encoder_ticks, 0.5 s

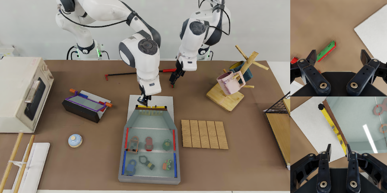R joints 25 28 13 -84 -6 113 -20, 554 14 133, -1 1 -100, 87 -50 -2, 35. L joints 7 -17 -40 -143 -21 131 -62, 387 182 96, -3 -10 -99, 75 -66 5, 88. Camera 1060 -9 886, -58 1 -82, 1 100 1
2332,2363,2197,1094,1980,3329,1821,35,2127,1856,1592,416,1808,3536,1341,88

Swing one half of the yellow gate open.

2341,2389,2190,1085,1960,3363,1841,35,2134,1923,1586,522,1950,3491,1526,88
